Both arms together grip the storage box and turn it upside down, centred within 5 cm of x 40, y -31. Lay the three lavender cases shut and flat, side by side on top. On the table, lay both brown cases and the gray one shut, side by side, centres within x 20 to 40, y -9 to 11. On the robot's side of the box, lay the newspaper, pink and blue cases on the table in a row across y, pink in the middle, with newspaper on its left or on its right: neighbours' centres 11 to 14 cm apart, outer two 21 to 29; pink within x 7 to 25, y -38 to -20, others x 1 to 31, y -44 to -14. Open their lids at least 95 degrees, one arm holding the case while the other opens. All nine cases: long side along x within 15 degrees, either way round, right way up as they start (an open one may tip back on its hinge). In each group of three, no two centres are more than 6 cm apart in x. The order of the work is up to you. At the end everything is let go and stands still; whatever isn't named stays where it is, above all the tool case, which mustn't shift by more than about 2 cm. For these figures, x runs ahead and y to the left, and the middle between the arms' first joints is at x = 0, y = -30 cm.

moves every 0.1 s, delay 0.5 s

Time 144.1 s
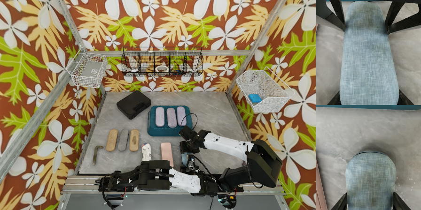C552 R540712324486597517599513506060 L540717304500562578600500499060

R499491504500499523490 L498498500
R500492503501499523490 L498499500498499499509
R500492503501499524490 L498499499
R500492503501499524490 L498499499
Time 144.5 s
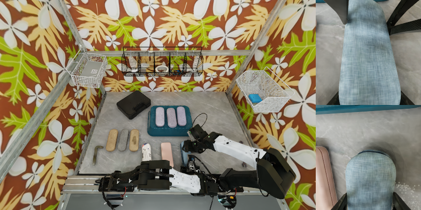C552 R542710325461591516592539503060 L541717304501562579600501498062

R501493502501499524490 L498499499
R501493502501499524490 L498499499497499498500
R501494502501499520490 L498499499497499498500
R500495503501499517490 L498499499497499498500
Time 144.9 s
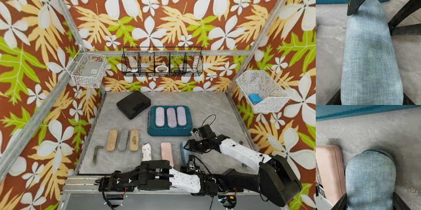C552 R543709325444582516583556502060 L541717304501561579600501498063

R499496502501499511490 L498499498497499499500
R499497502501499507490 L498499498497499499500
R499497502501499504490 L499498498497499498500
R499497502501499504490 L499498498497499498500
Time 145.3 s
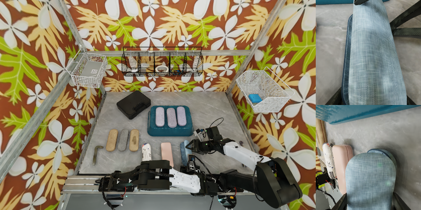C552 R545707325425564516565576500060 L541717304501561579600502497064

R499497502501499503490 L499498498497499498500
R499497501501499503490 L499498498497499498500
R499497502501499503490 L499498497497499498500
R499497501501499503490 L499498498497499499500
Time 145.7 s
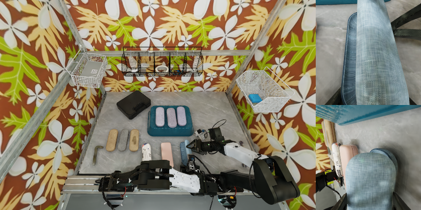C552 R545707326420557516558581500060 L540717304501561579600502497065

R499498502501499503490 L499498498497499499500
R499498502501499503490 L499498498
R499498502501499503490 L499498498
R499498502501499503490 L499499498
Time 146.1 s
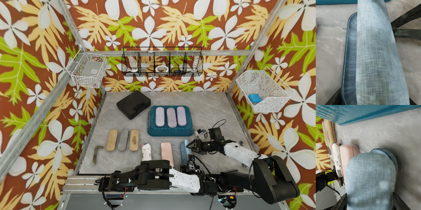C552 R545707326420557516558581500060 L540717304502561579600501497065

R499498502501499503490 L500498498
R500498501 L500499498
R500498501 L500499498
R500498501 L500499498
R500498501 L500499498
R500498501 L500499498
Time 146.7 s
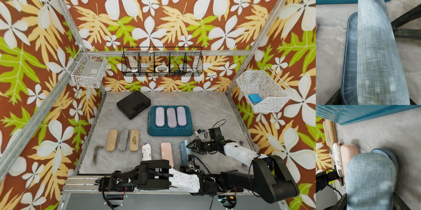C552 R545706326419556516557582500060 L540717304501561579600501497065

R500498501 L500499498
R500498502
R500498502
R500499502
R500499502
R500499503
R500499503
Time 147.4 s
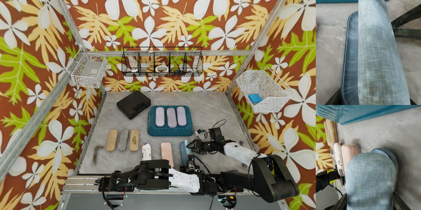C552 R545706325418555516556583500060 L540717304502562578600501497065

R500499503 L500499500500500500514
R500499503 L500499500500500500505
R500499503
L503497503503502500500
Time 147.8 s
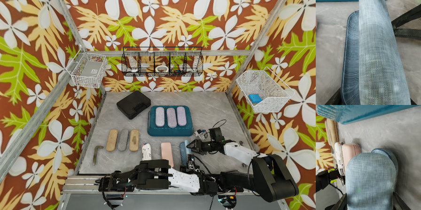C552 R545706325418555515555583500060 L540717304502563578600500498065

L504496503504502500500
L504496503504502500500
L504496503504502500500
R500500501500501499514 L504496502504502500508
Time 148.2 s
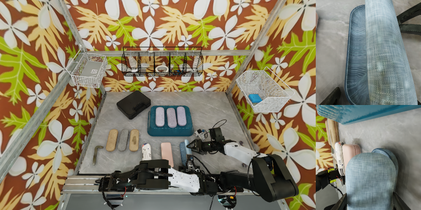C552 R545706326418554516555583501060 L539718303500565576600500500072

L504495501504502500508
R500500501500501499518 L504490487503502500507
R500500501500501499508 L504484473503502500500
R500500501500501498516 L501481472501501496490
R501501500500501496512 L498482476498500492489
